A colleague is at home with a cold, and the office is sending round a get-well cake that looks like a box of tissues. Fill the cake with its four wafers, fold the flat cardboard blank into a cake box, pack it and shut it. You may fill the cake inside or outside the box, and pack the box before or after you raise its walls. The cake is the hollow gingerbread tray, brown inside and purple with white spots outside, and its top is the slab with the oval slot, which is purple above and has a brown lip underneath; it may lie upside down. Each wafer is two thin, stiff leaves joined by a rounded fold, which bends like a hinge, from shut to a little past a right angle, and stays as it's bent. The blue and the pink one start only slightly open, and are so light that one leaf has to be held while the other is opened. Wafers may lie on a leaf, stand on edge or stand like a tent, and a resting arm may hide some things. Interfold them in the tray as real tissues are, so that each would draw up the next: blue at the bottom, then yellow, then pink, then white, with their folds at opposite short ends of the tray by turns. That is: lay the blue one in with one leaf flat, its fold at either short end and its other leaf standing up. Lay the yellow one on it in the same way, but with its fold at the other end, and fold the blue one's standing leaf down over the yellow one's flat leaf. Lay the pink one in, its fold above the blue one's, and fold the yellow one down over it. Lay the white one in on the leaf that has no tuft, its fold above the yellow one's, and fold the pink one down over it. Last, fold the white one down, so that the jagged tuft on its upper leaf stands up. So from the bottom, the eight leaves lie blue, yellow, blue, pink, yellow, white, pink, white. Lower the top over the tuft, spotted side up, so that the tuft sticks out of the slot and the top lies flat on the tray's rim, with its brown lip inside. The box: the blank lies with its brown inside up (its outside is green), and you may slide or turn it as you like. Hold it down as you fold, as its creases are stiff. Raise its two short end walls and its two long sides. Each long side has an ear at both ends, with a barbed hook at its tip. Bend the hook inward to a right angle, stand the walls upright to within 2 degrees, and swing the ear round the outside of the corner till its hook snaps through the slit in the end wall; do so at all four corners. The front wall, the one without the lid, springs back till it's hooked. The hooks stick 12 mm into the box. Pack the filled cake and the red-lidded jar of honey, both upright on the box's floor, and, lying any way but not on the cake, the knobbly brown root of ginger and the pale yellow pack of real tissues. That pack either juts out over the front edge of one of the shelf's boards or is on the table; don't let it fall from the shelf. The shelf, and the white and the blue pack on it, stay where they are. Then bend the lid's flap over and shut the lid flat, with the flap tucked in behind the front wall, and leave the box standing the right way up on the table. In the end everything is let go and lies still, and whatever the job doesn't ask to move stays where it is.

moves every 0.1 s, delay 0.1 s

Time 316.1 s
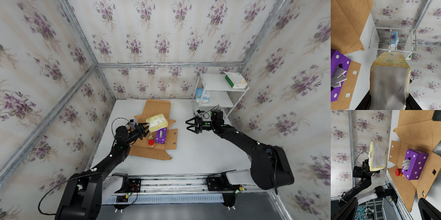C550 R536651346405526517528596507089 L476651347571513569508401510037

R539506479500502475500 L475520504491472508500
R542506477500502474500 L474520504491471507500
R543506476500502474500 L473521503490471507500
R543505476500502473500 L471521503490470507500
R543504476500502473500 L470520502491470507500
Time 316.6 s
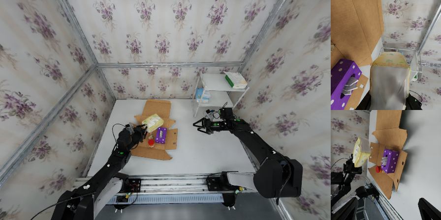C550 R554651341421555526559580508089 L469656347544524587511403521037

R543502477500502473500 L469519501491469507500
R543501477500503473500 L468518501491469507500
R544500478500503474500 L467518500492469507500
R544500479501503474500 L467515501493468507500
R545499480501503474500 L469517501495470506500
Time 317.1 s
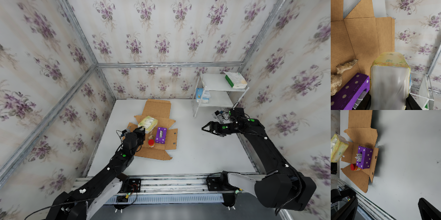C550 R568651336443575533581559507089 L462662347516534593511406532037

R544499480501503473500 L471520501495472506500
R544498481501504474500 L476525502497478504500
R544497482501504474500 L482530501499484503500
R542497484501504476500 L487529501501490502500
R539496485501503477500 L492524500503494501500
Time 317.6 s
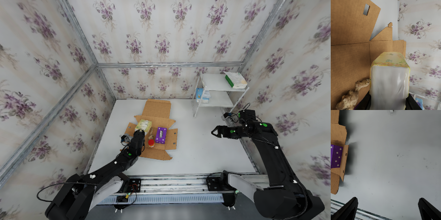C550 R586651330475588540597526503089 L455676347490542590509410543037

R533496487500503480500 L495512502505496499500
R529497487500502483500 L498506503506497499500
R523498489499502487500 L498505503505497499500
R518500490499502490500 L498507502503497500500
R511501492498501494500 L497506501502497500500
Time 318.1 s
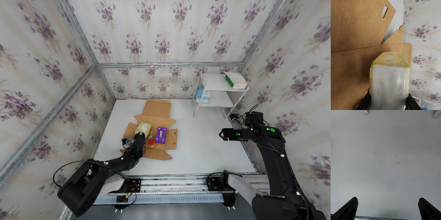C550 R597649327496590544600504500089 L454682347488540591507409541037

R507502493498500496500 L497504500502498500500
R504503495 L497502499
R502503495 L497502498
R501503496 L497502498
R500502496 L496503498
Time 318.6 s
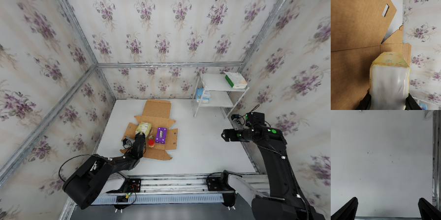C550 R599649327500590544600499501089 L454682348489538592506408539036

R499502496 L496504498
R499502496 L496505497499498502500
R499502496 L496505497499498502500
R499502496 L496505497499498502500
R499502496 L496505497498498502500
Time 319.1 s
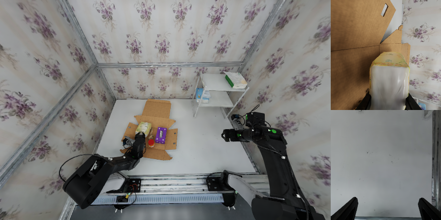C550 R599649326501590544600499501089 L454682348489537592506408538036

R499502496 L496504497498498502500
R499502496 L496505497498498502500
R498502496 L496505497498498502500
R498502497 L496505497498498503500
R498502498 L496505497498498503500
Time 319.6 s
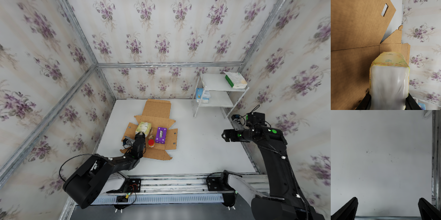C550 R599649326501590543600499500089 L454682348489537592505408538036

R498502498 L496505497498498503500
R498501498 L496505497498498503500
R498501498 L496505497498498502500
R498501498 L496505497498499502500
R498501499 L497505497498499502500
R498501499 L497505497498499502500
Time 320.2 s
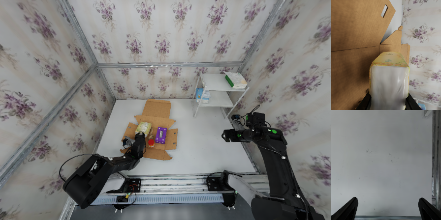C550 R599649326501591543600499500089 L454681348488537592505408538036

R498501499 L497505497498499502500
R498501499 L497505497498499502500
R498501499 L497505497498499502500
R498501499 L497505498
L497504498
L498503499
L499503499
L499502499
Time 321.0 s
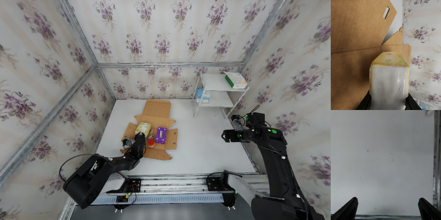C550 R599649325500591542600500500089 L454682347487538592506408539036

L499502499
L499502499
L499502499
L499502499
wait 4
L500499500498500501540
L500497501497500501540
L500494501495500501537
L501489504496500500515
L502489504495500500508
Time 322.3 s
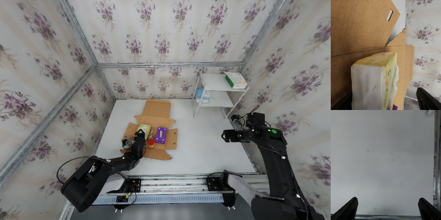C550 R599649325500591542600500500089 L453682347486541590508410542090

L502492503493500500500
L501498500491500500500
L501501499489501500500
L500507496487501500500
L500509495486501500500
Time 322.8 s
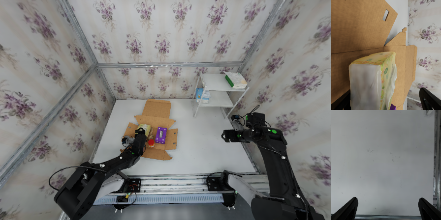C550 R599649325500591542600500500089 L453681347485549586510415551090

L501510494486501500500
L501509495486500500500
L500509495486500500500
L500510496485500500500
L499506494485500500500
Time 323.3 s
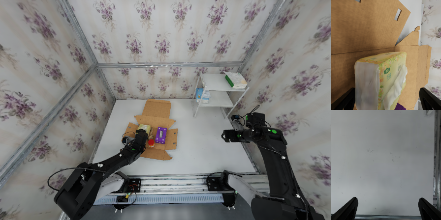C550 R599649325500591542600500500089 L453684345483560578512423562090

L500500492485500500500
L499483488489500499500
L498470485493500499500
L497466483495500498500
L497470483495500499500
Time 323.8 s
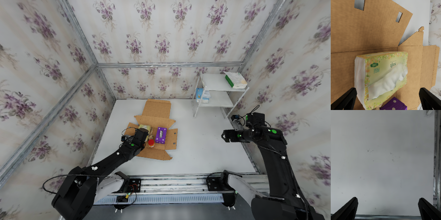C550 R599649325500591542600500500089 L453677343483567572512429570090

L497482485494500500500
L498490487494501500500
L500495491496501500500
L501495494
L503494497
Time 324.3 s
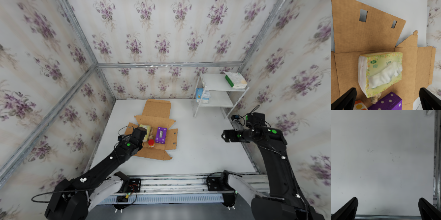C550 R599649325500591542600500500089 L451674339481570568513433573090

L503493499
L503493500
L503492500
L503492500
L503492500
L503492500
L503492500
L503493500
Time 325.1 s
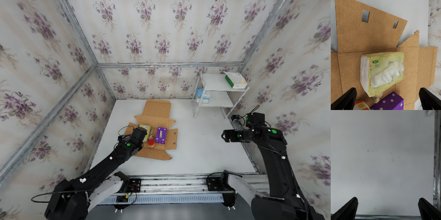C550 R599649325500591542600500500089 L451673339481571568513433573090

L503497500
hold
hold
hold
R488506500498500505495
R476511499497500510495
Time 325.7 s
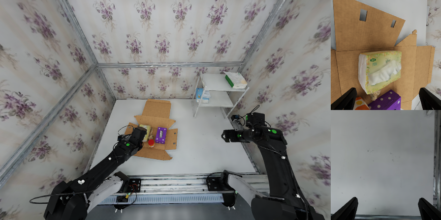C550 R599650325499591542600501500088 L452672339482571569512432573090

R460518499495500517490
R448522499494500522490
R442523500494501526490
R440522502494502527490
R440521504494502528490
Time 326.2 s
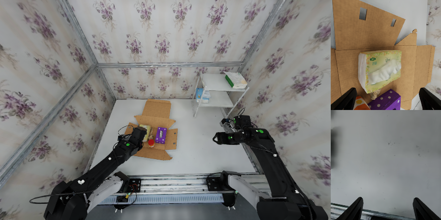C550 R583659323480592533598521503072 L452672339483571569512432573090

R439520506495502529490
R438519507495503529490
R437518507495503529490
R436515509495502529490
R437514510495502530490
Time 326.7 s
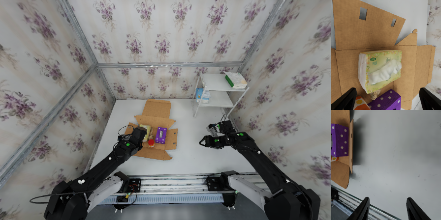C550 R558672321449583522585553498051 L452672339483571568512433573090

R437513511496502530490
R436511511496502530490
R441506513498502528490
R446502515499502527490
R455496516501502523492
